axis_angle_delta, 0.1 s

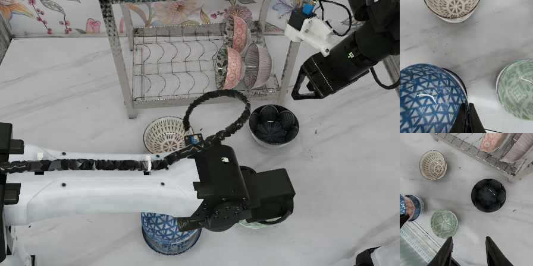R 295 -194 250, 22 38 -90, 59 -78 -19, 40. L 140 -7 121, 44 11 -89, 21 -98 -1, 6. Camera -123 -3 708, 58 -1 -81, -1 -100 0

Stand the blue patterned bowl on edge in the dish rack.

right position: 0.0 0.0 0.0
left position: 2.3 2.4 4.2; rotation: -0.92 0.33 0.23 4.8; gripper: 0.0
